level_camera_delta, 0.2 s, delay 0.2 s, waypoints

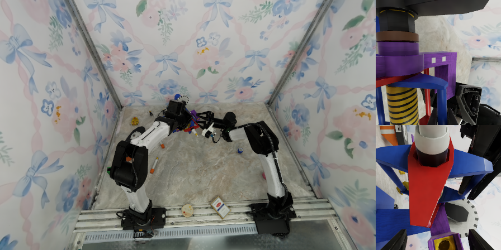R 62 704 604, -98 -11 17, 12 -99 1, 65. L 17 661 572, 50 59 63, 53 -79 32, 8. Camera 859, 1 78 62, 100 -1 0

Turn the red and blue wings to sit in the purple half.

R503501503500501501501 L501499500501500500497
